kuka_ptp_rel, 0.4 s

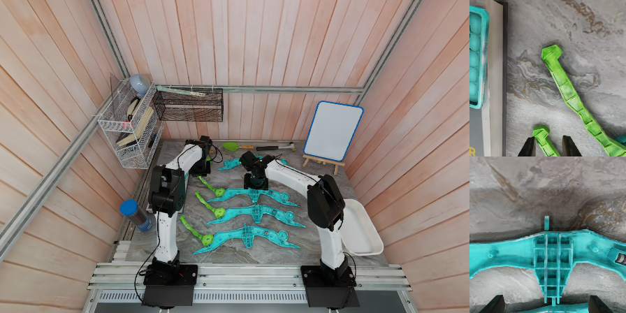R joints 40 119 97 -56 9 42, 361 -36 89, 25 1 -97, -4 -100 -2, 64. L joints -13 121 100 -64 -11 -20, 423 241 84, 12 16 -98, 15 -98 -14, 21. Camera -128 67 886, 65 -1 -76, 0 -100 1

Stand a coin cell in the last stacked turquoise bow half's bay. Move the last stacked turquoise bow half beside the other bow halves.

R: PTP_REL {A1 -4.37, A2 6.59, A3 9.57, A4 0.20, A5 0.36, A6 -6.12}
R: GRIP(63.8)
L: PTP_REL {A1 2.07, A2 0.84, A3 1.77, A4 -0.15, A5 0.40, A6 12.69}
L: GRIP(20.7)
